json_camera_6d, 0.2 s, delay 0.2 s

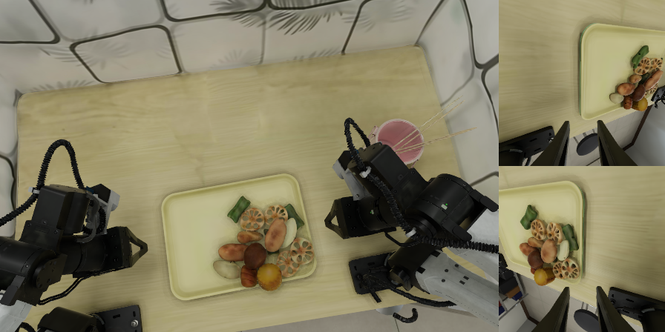R 165 103 682, -39 27 88, 91 -7 42, 32. L -212 155 667, 41 16 90, 89 -29 -35, 33. Camera 792, 0 -28 -96
{"right": {"position": [0.165, 0.103, 0.682], "rotation": [-0.172, -0.961, 0.218, 0.907, -0.068, 0.416], "gripper": 0.032}, "left": {"position": [-0.212, 0.155, 0.667], "rotation": [-0.207, -0.943, 0.261, 0.889, -0.293, -0.351], "gripper": 0.033}}

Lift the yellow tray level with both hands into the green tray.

{"right": {"position": [0.176, 0.105, 0.677], "rotation": [-0.173, -0.955, 0.241, 0.908, -0.060, 0.415], "gripper": 0.033}, "left": {"position": [-0.223, 0.158, 0.662], "rotation": [-0.170, -0.952, 0.256, 0.904, -0.254, -0.345], "gripper": 0.033}}
